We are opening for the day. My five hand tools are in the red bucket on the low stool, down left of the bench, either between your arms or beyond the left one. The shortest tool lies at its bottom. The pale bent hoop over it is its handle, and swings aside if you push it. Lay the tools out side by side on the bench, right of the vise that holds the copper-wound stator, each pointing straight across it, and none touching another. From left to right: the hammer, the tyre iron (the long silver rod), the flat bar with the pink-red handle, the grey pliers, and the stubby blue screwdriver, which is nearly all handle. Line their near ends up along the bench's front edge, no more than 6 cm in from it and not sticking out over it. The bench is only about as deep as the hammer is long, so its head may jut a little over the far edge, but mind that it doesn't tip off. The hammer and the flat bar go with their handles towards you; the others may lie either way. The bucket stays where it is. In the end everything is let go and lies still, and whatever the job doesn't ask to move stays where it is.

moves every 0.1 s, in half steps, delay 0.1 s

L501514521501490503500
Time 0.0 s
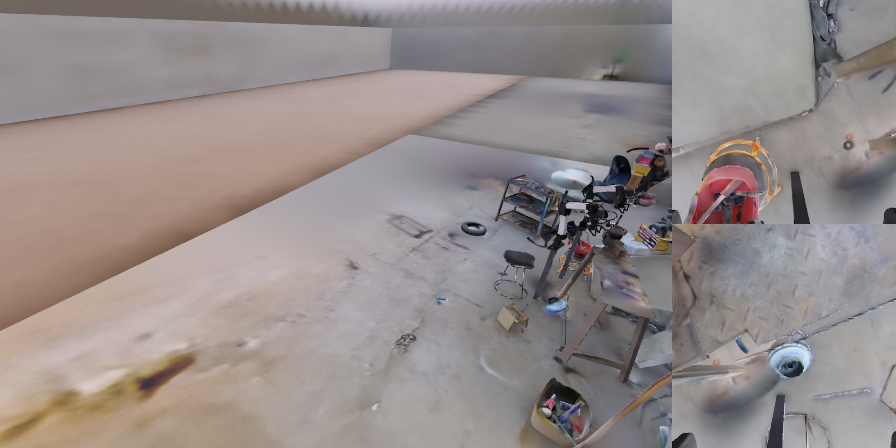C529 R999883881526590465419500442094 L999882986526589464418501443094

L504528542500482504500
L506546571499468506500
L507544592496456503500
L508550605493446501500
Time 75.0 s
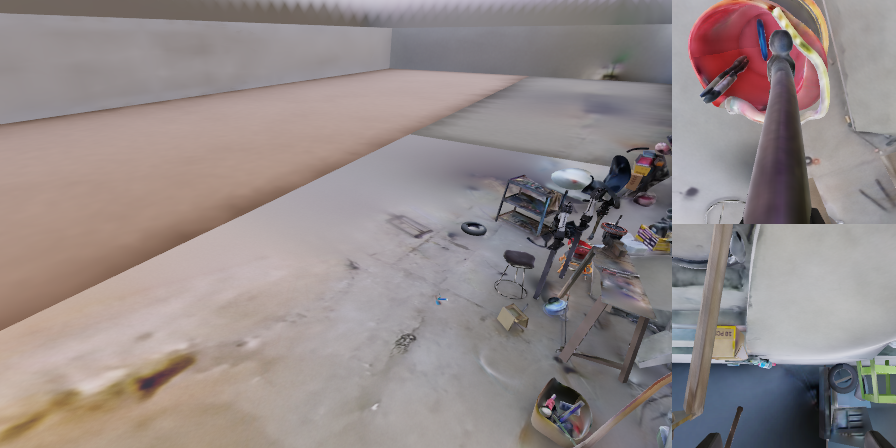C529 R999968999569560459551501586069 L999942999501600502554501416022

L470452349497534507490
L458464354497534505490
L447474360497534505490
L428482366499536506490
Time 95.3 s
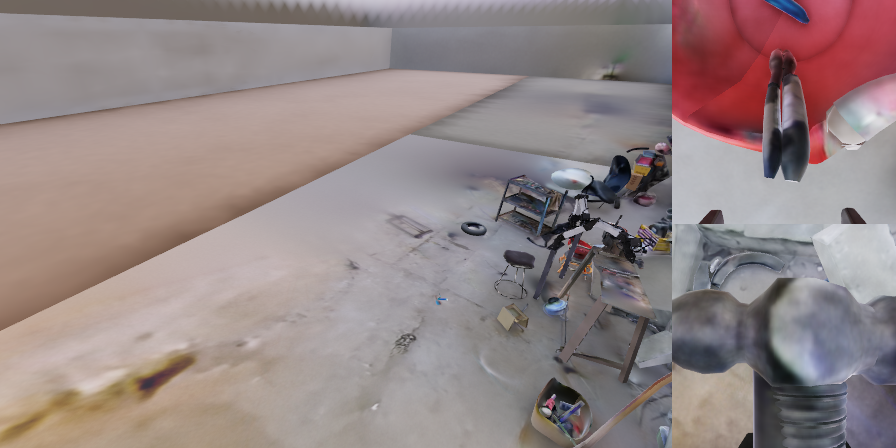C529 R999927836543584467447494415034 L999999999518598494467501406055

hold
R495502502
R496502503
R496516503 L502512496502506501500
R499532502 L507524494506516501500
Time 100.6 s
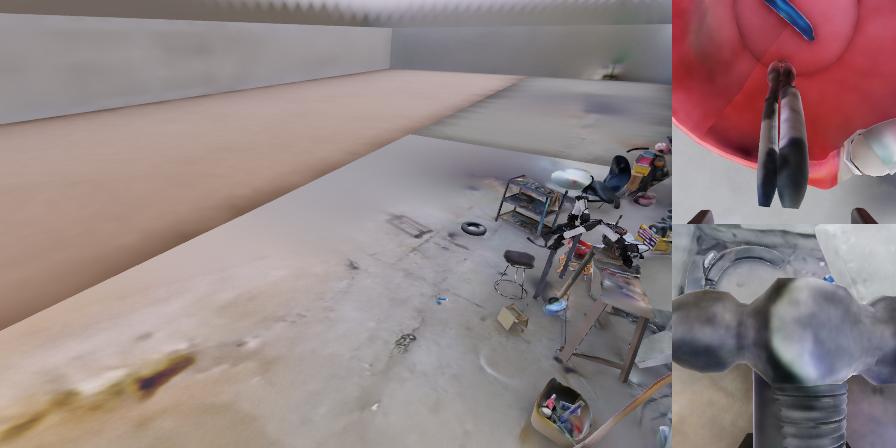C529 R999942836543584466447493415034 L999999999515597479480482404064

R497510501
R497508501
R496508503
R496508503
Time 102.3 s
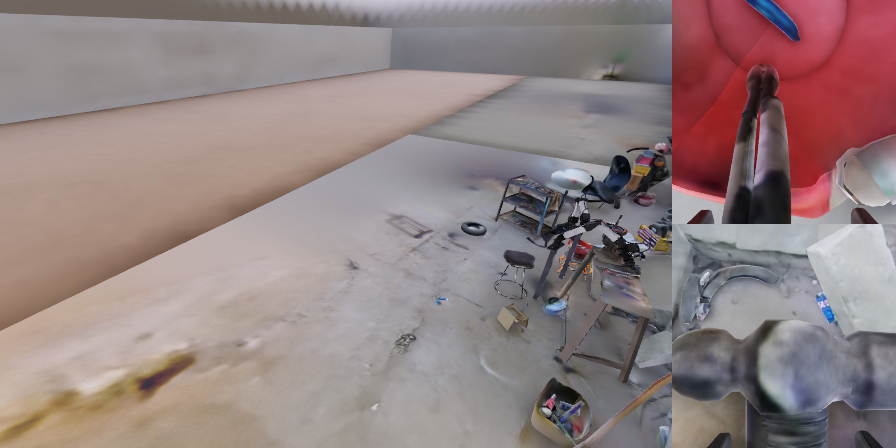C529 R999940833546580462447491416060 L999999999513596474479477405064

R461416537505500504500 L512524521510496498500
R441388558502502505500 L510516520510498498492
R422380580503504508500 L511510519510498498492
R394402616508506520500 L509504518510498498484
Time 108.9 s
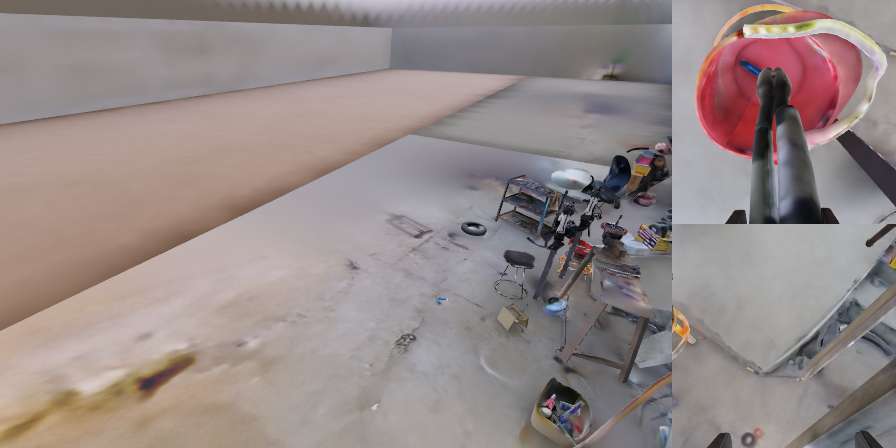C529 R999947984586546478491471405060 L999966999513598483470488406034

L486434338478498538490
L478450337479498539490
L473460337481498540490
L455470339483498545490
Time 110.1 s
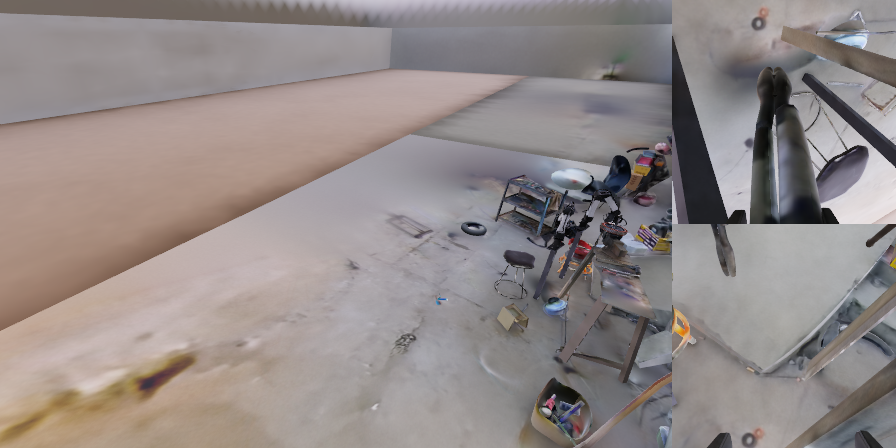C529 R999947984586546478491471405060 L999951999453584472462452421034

L323480425524490584490
L322474436531488583490
L326472442535488581490
L340472455538488573490
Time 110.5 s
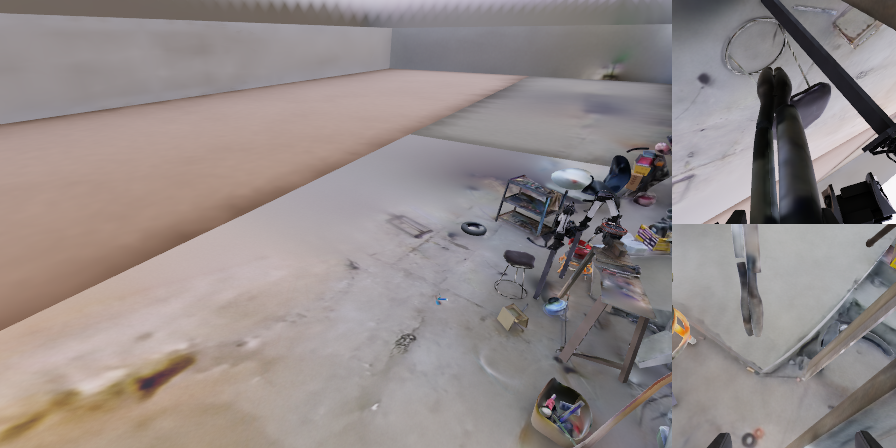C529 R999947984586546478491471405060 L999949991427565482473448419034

L354474462539490567490
L376474472540490561490
L390476479538492556490
L414480486535490548490
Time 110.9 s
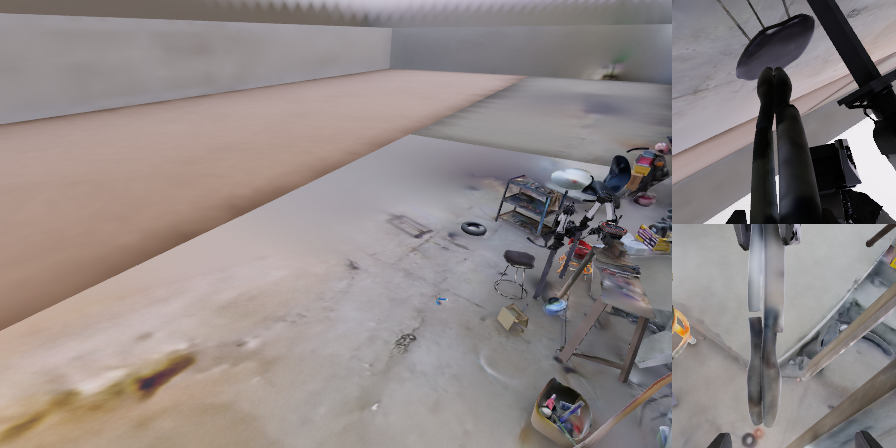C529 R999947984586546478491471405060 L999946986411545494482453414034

L427482490532492540490
L455488492526490530490
L475494497523490522490
L489498499521490517490
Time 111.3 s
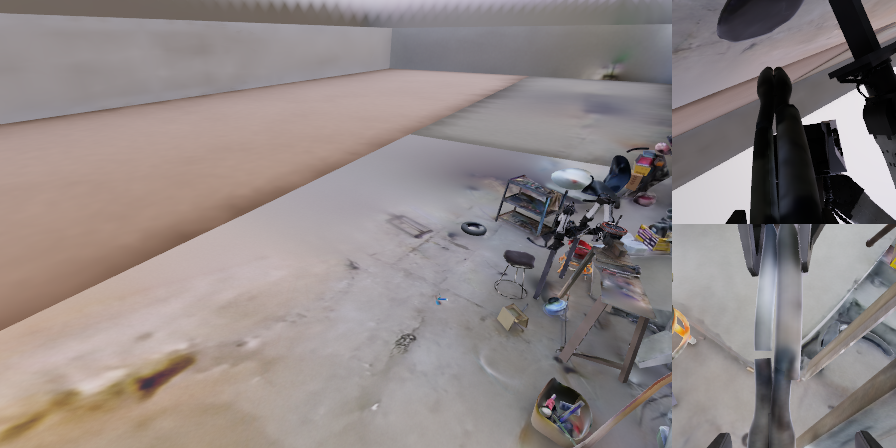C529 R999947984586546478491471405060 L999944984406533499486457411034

L493502501518492513490
L494502504516492512490
L494502504516492512490
L494502504514494509490
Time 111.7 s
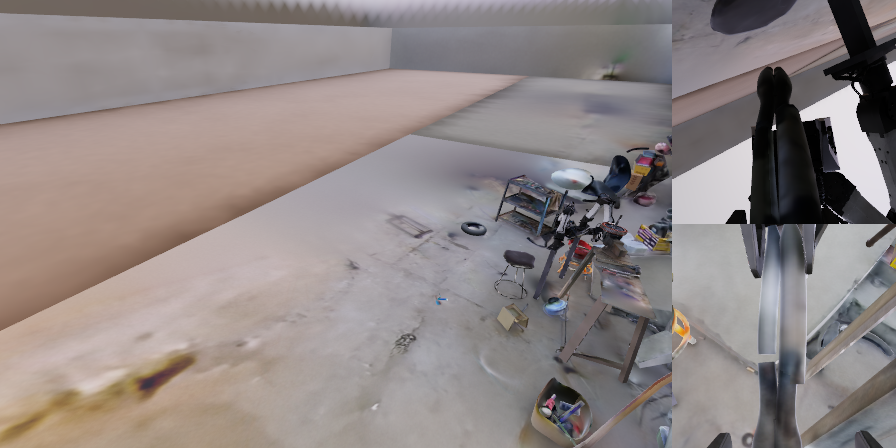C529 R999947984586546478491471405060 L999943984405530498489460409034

L496502503508496506490
hold
hold
hold
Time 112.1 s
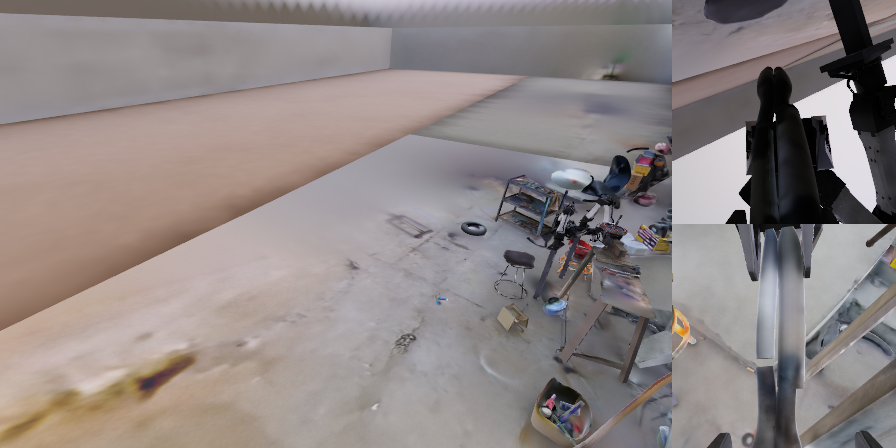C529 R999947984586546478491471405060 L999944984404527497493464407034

hold
hold
R515504505501500498510
R531508508498500495510
R547516504498500495505
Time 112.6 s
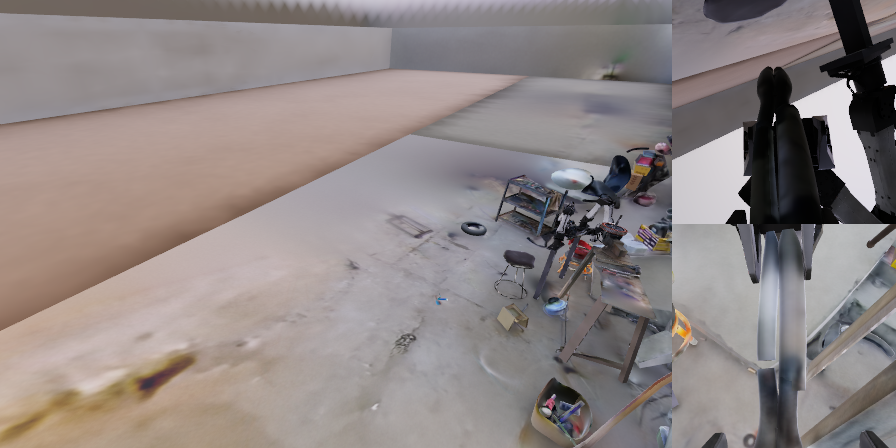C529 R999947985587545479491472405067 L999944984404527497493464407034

R553522496
R542516496
R536518499
R529522500499494502500
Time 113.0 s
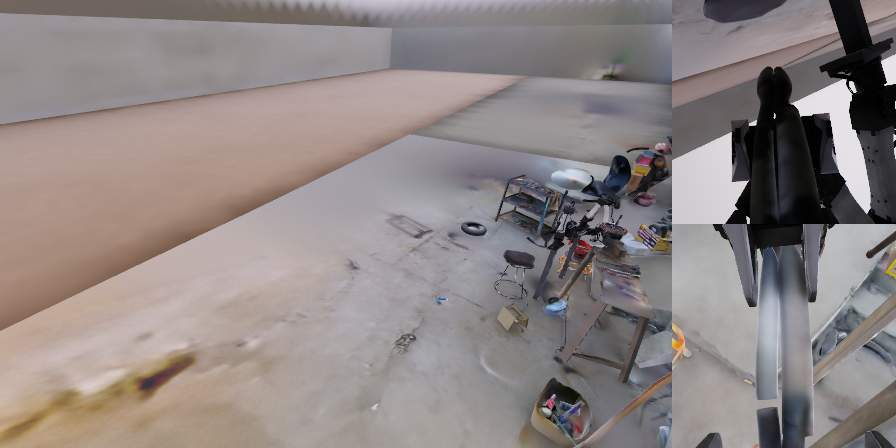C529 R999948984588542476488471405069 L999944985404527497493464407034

R527526495498494504500
R522526495500494504500
R520524496500494504500
R516524494499496506500
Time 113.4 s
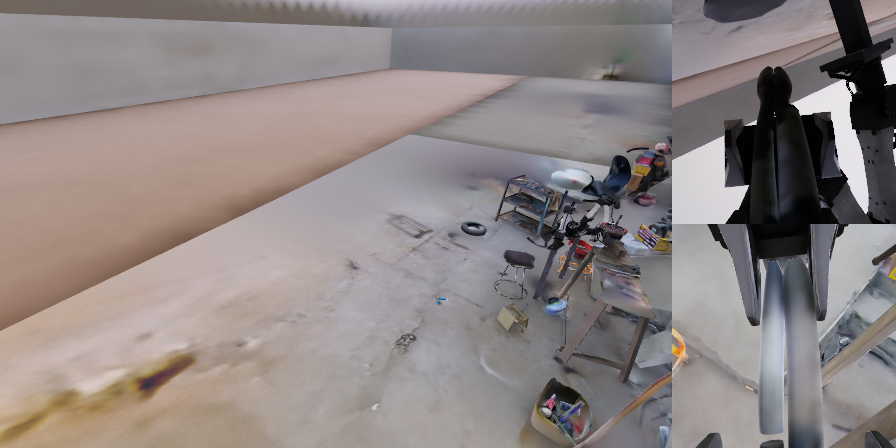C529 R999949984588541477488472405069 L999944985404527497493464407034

R512524494497496505500
R512524494499496506500
R515524496500496504500
R512522497500496504500
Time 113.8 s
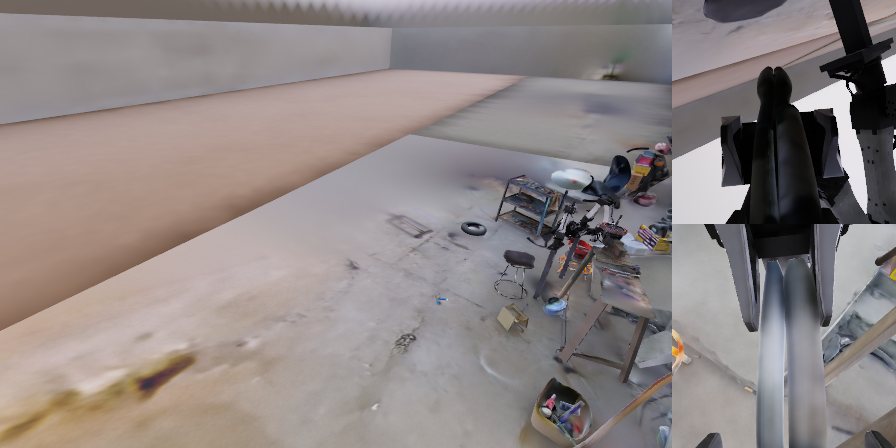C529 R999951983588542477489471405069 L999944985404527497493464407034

R507518499500496504500
R504514502500496504500
R502514501500496504500
R502514501
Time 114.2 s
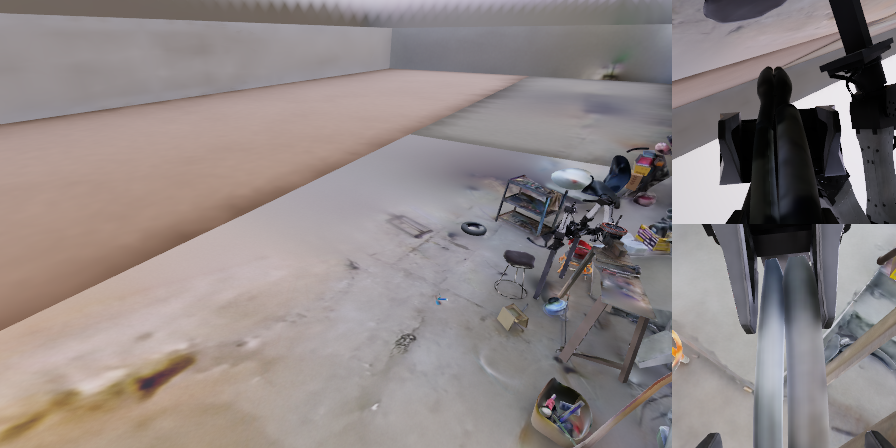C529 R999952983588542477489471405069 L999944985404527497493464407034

R502514501
R502512501
R501508498
R500504500
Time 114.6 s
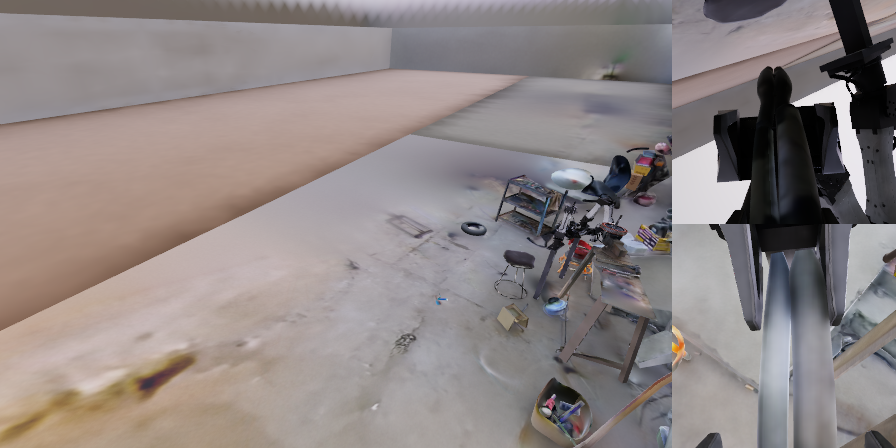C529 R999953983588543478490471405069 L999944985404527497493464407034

R498504499
R499502497
hold
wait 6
R498502499500500500460
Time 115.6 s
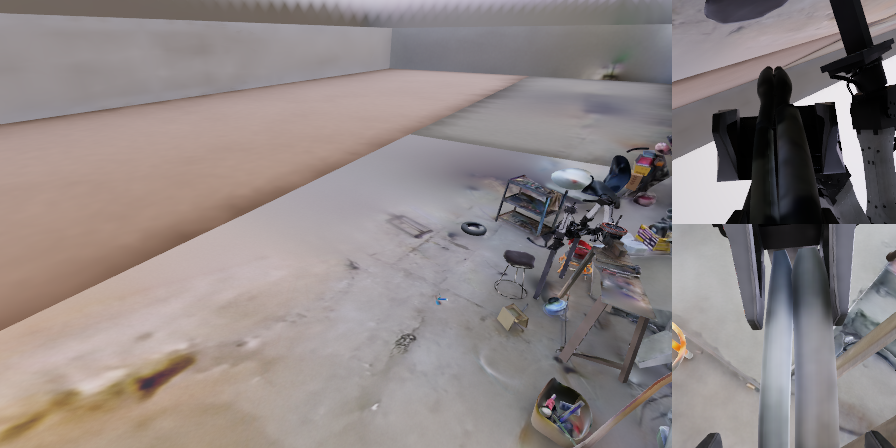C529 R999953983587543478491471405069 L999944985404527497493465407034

R498502499500500500460
R496502498500500500460
R498502499500500500467
R498502499500500500467
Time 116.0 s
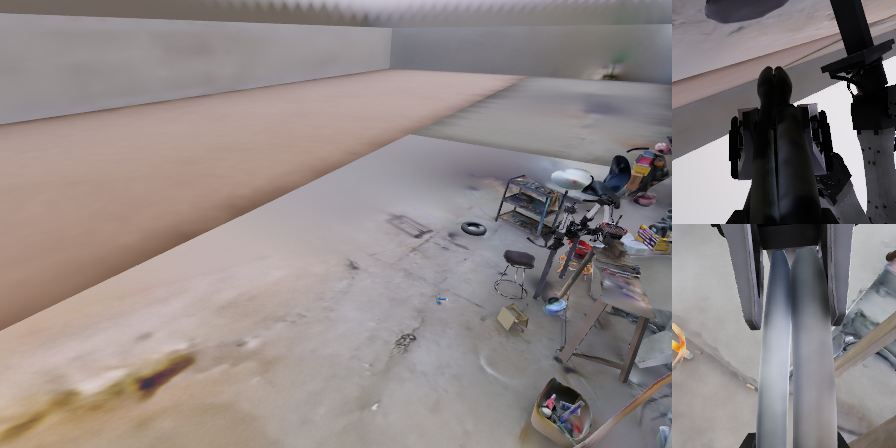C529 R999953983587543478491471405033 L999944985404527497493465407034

R498502499500500500467
hold
hold
hold
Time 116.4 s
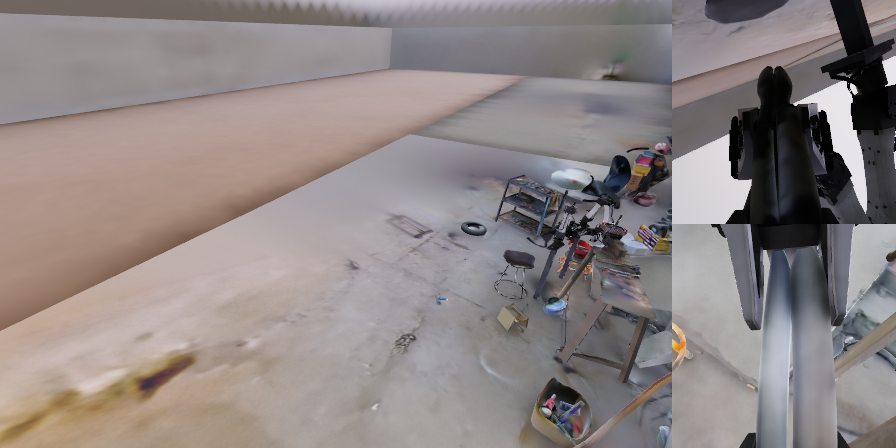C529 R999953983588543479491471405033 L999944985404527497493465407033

hold
R501496498501502498490 L502504501501502498534
R503492499502502496490 L504508502500504496534
R506484501503504493490 L511510505501504494528
R512474508507504490490 L519512507500506491500
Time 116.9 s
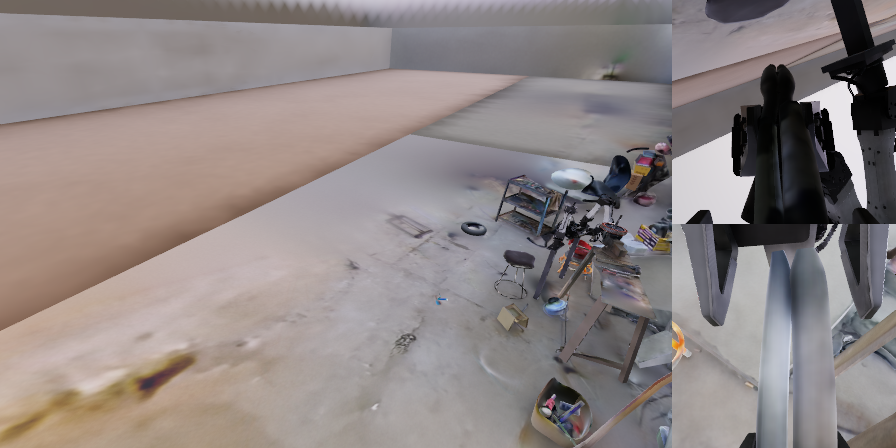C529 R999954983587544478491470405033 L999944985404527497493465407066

R514474509508504488490 L531506508500506491500
R514474507508504488490 L542498509500508491500
R514474504505502494490 L561486511501510494500
R513474502502500501490 L574478517502512496500
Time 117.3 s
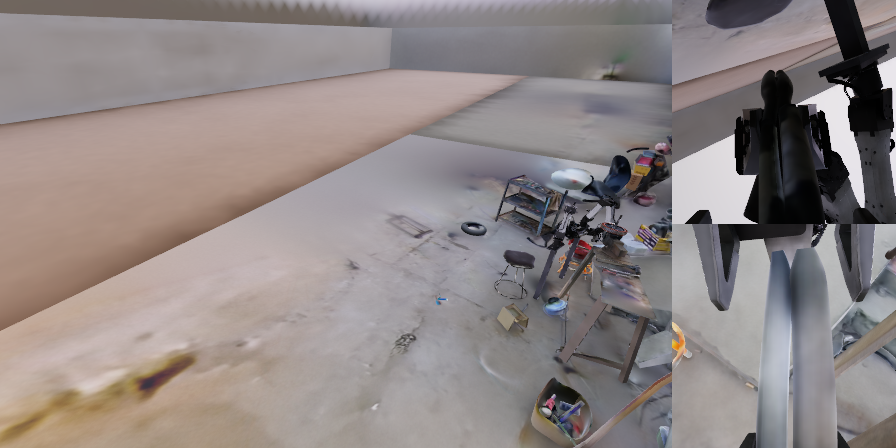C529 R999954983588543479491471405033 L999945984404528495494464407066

R508474497499496511490 L607496540509510491474
R505472494497492521490 L629512563513510486474
R502464492496486527490 L640540587520506476487
R498462490493482534490 L634560599524508469500
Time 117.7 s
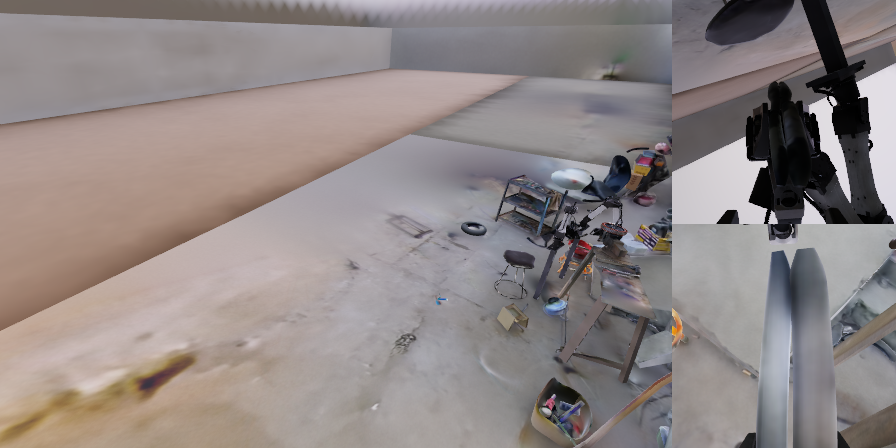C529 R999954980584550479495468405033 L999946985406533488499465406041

R490458484491478542490 L623578609529508463500
R483454481490476549490 L620594610530506459500
R472444476490472553490 L622608611532502451500
R461440470490470555490 L625618610535498446500
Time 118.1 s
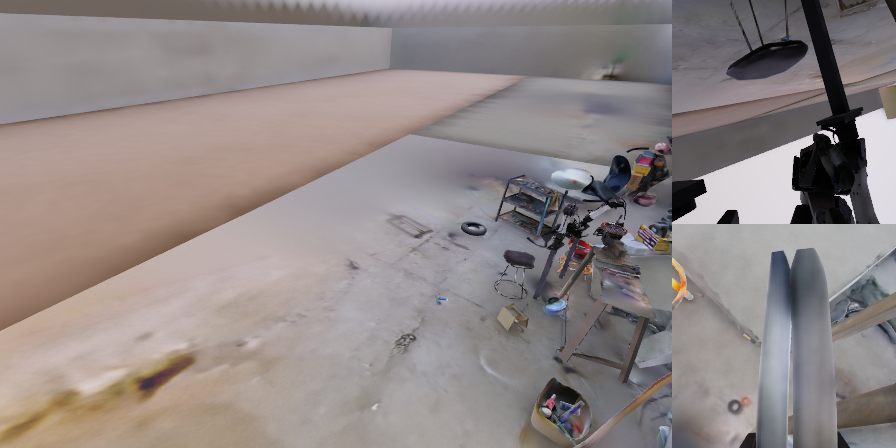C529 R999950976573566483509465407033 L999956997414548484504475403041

R447432462489468557490 L625622615538494443500
R437428455490466557490 L625626619541490442500
R426418445493466557490 L620624630544484439500
R417410441496464556490 L615622636547480438500
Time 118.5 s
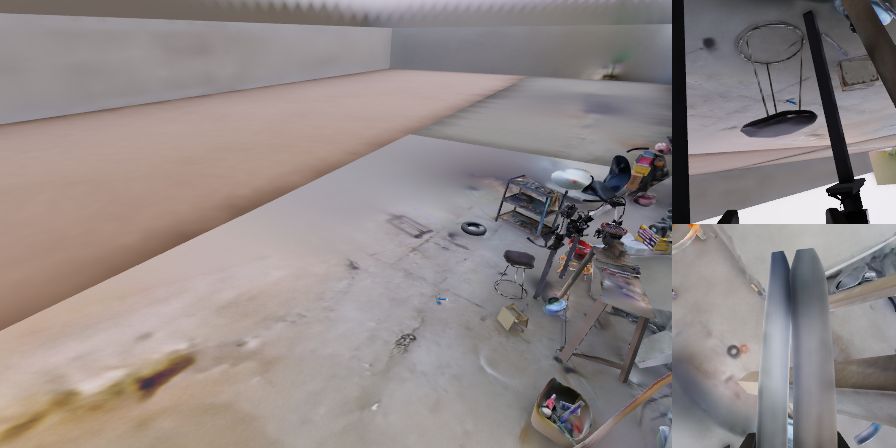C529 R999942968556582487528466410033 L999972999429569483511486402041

R404402432498466555490 L602616650550476437500
R396398426501466554490 L585614662552472441500
R385396412503474550490 L570606670554468442500
R376396402504480548490 L568600674555464440500
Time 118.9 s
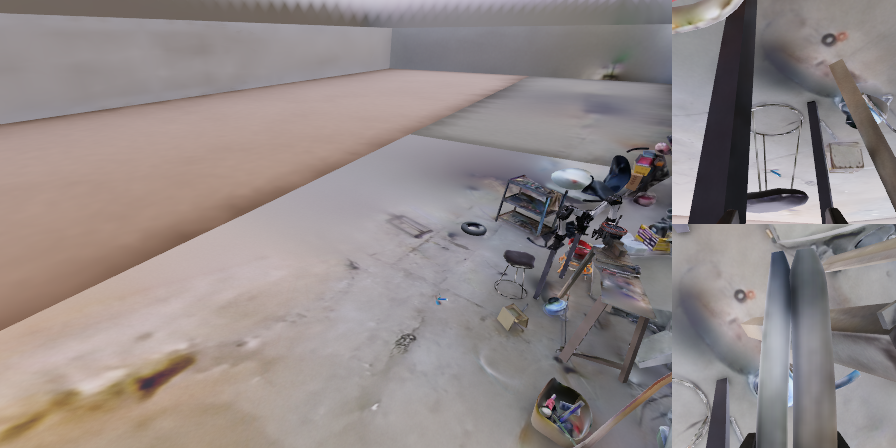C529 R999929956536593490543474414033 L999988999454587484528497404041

R374404392505494540490 L564590672555466440500
R376412388503504535490 L565584670557466441500
R383424392505512527490 L563578667558470443500
R395430399503516521490 L561574666557470445500
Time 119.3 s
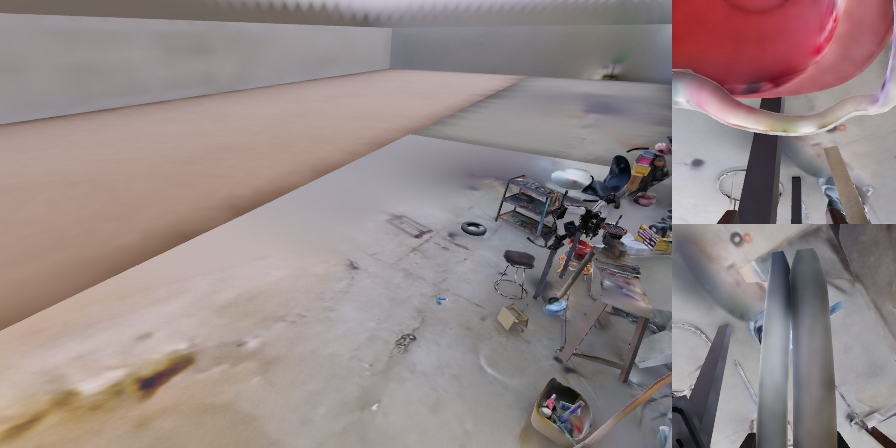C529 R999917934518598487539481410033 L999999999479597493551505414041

R411436398504520515490 L558576658555472449500
R428440395504522511490 L555578650553472450500
R447450382506526505490 L553586631547478456500
R464458370508526502490 L559590623547480458500
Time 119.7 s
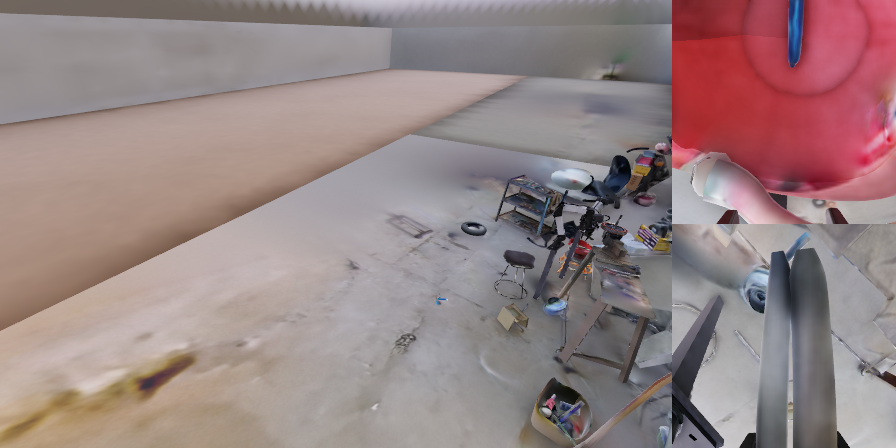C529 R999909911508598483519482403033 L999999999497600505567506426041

R483464363506524492490 L561592604541486464500
R501466359505522485490 L555590584536490471500
R515470357500520476490 L546578562530494479500
R528472347498520468490 L536570546526496483500
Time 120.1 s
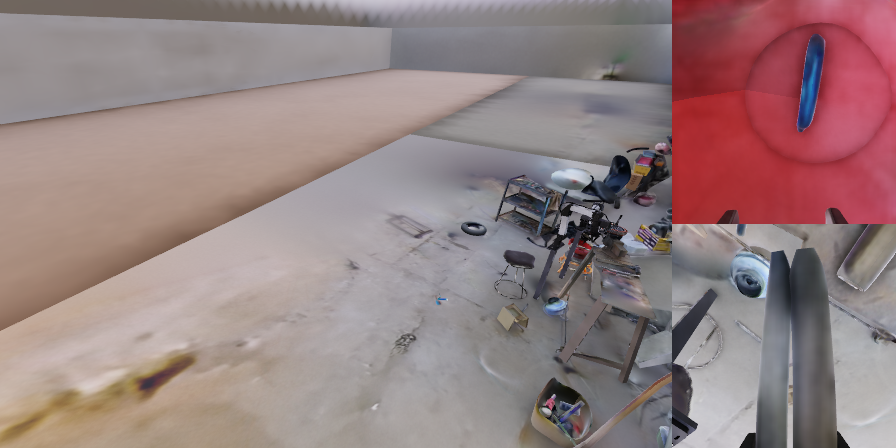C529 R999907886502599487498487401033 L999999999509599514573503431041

R533478341494520462490 L529554538521496488500
R537480338493520459490 L523542531518496491500
R540484337489520457490 L523520531518496491500
R541486338488518455490 L522504533518496491500
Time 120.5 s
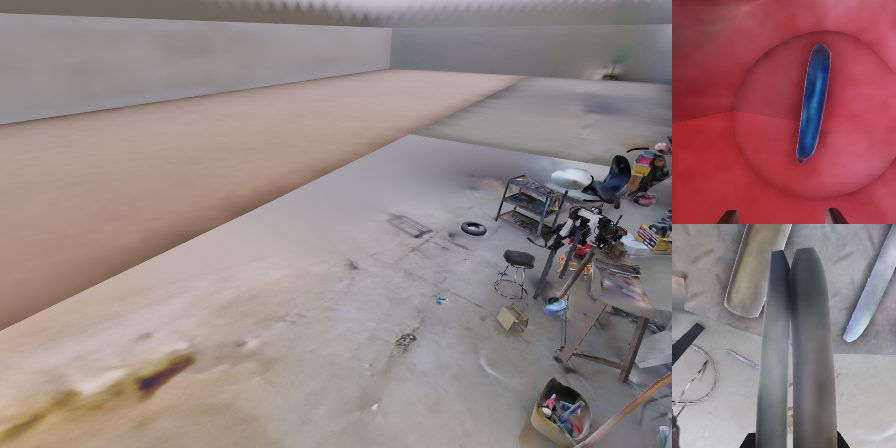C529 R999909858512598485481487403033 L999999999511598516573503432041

R541488338486518451490 L522496533518496491500
R540490335485520448490 L520494532517496492500
R539496335481520447490 L519496531516496494500
R539498333479520446490 L519496531516496494500
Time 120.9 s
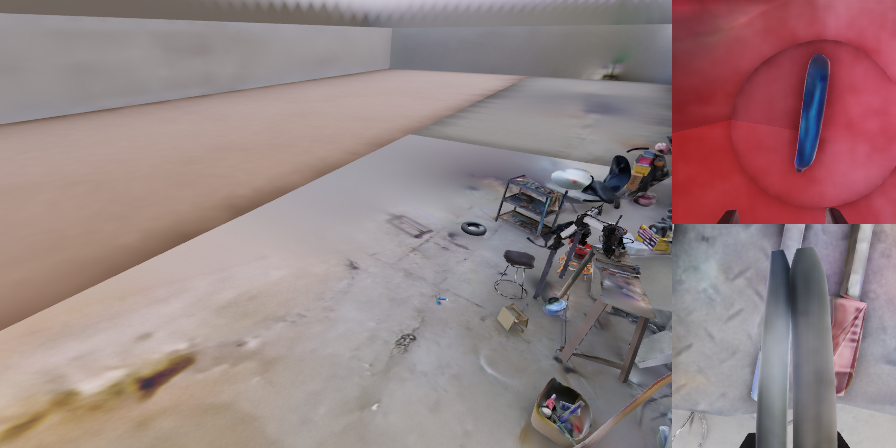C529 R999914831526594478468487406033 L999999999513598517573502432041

R539506339477518445490 L514496527515496496500
R538510341476518444490 L509496522512496497500
R534528372481514451490 L506496516510496498500
R533540394485510457490 L503498508
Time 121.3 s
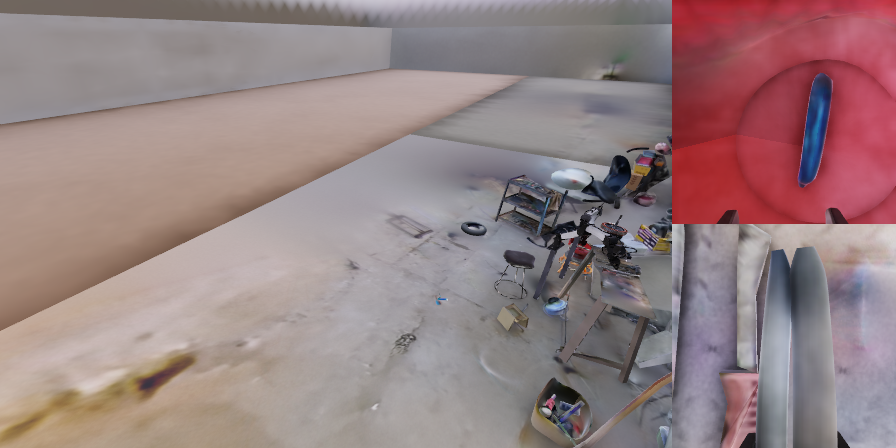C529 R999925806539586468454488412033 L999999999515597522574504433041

R528536436489504468490
R527522462490500475490
R523500480489498481490
R520488485488498483490
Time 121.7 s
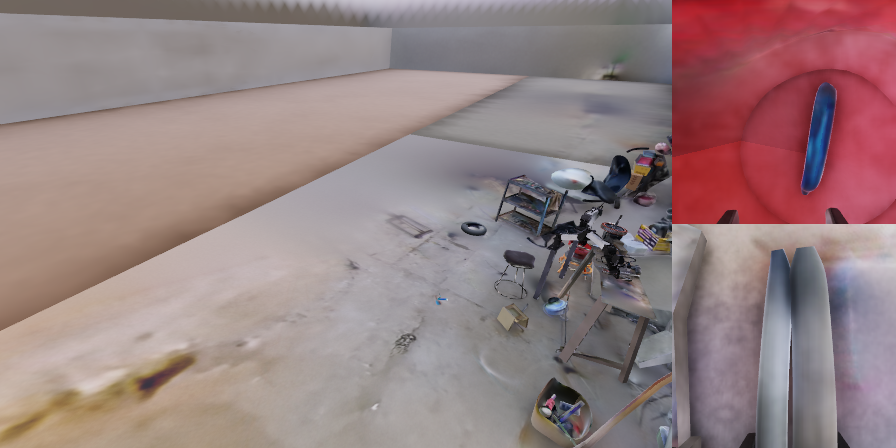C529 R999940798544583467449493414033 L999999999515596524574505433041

R518476484487496485490
R514486493492498489490
R509492500495498491490
R507498503498498495490
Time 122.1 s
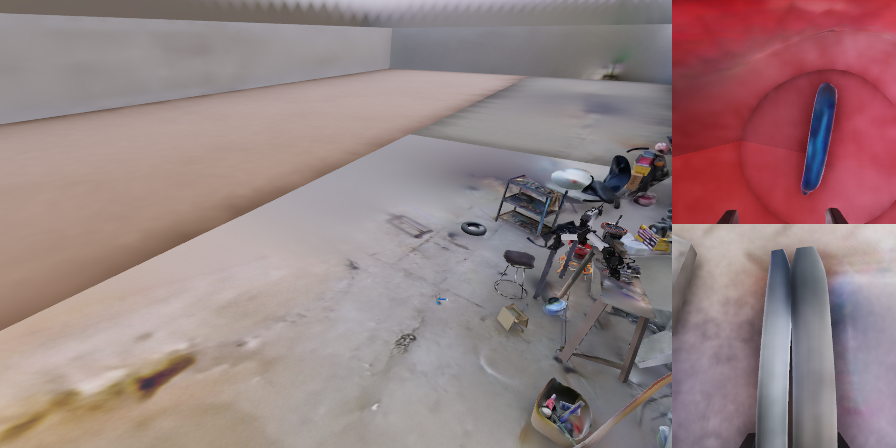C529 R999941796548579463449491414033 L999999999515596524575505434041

R504498506
R502498510
R500498509
R499498511
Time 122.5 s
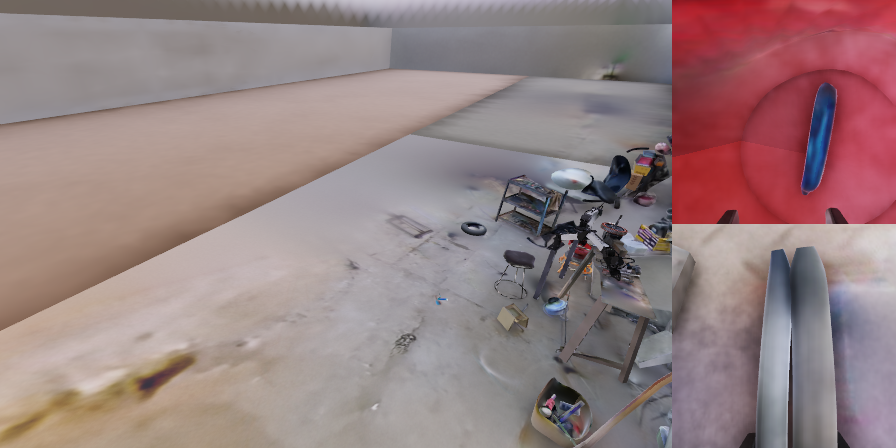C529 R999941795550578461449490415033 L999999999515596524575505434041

R499498511
R501498512
R501498512
R501498512
R499498511
R499498511
R500498509
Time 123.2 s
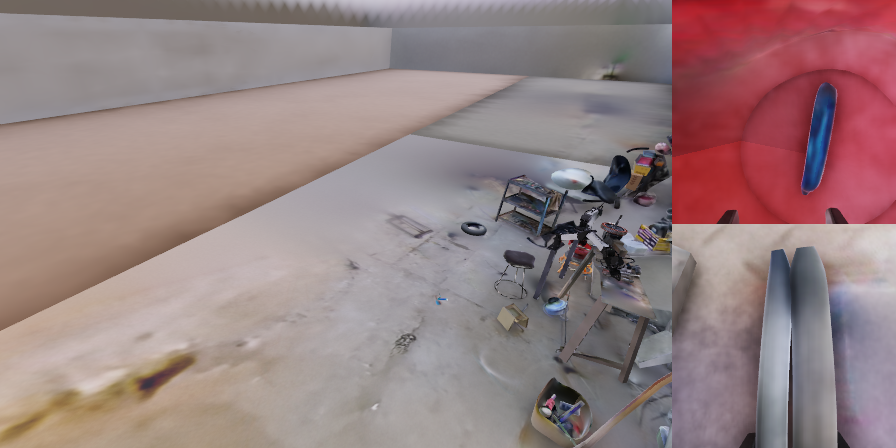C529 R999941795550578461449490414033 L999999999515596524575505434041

R500498509
R501498507
R501498507
R501496503
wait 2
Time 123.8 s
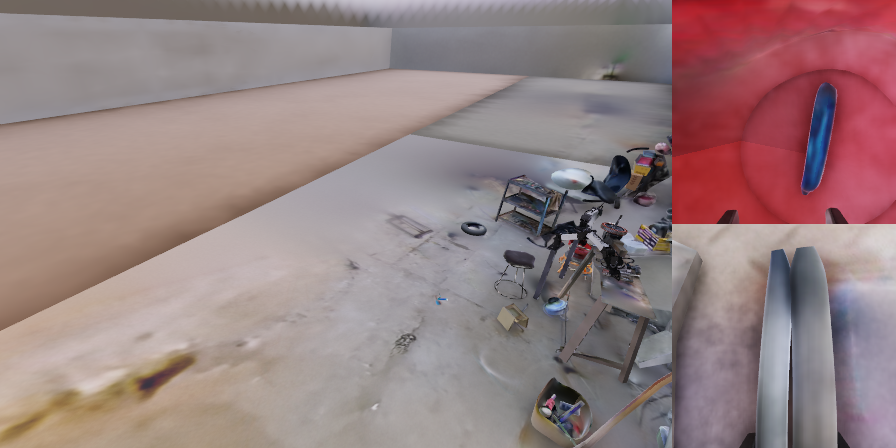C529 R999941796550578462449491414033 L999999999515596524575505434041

hold
R499496497
R499496497
R499496497
